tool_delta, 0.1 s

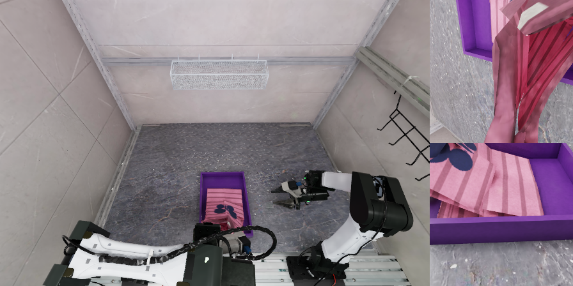R 257 721 296, -94 33 4, 4 -1 100, 47. L -20 572 143, 1 72 70, -6 70 -72, 10. Camera 801, 0 77 64, 100 0 0

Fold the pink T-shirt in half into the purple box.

R500500500500500500501 L494426503513499504495
